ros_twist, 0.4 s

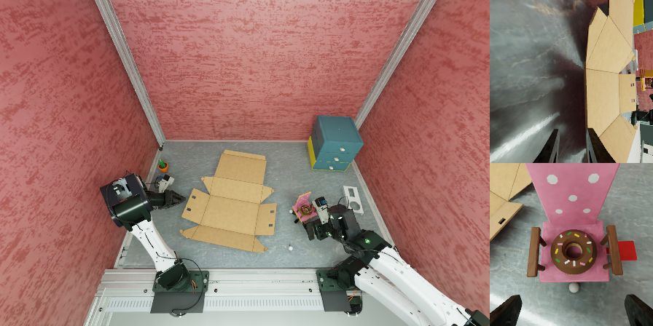R 198 -215 103, 63 25 -74, 37 -93 0, 93. L 319 360 51, 27 -79 -55, -15 -60 79, 29. Camera -130 85 869, 64 -2 -77, -1 -100 2

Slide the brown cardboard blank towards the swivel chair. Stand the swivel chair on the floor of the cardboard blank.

right_twist: {linear: {x: -0.001, y: 0.001, z: -0.004}, angular: {x: 0.00, y: 0.00, z: 0.02}}
right_gripper: {position: 0.093}
left_twist: {linear: {x: -0.009, y: 0.004, z: -0.006}, angular: {x: -0.10, y: 0.11, z: -0.08}}
left_gripper: {position: 0.029}
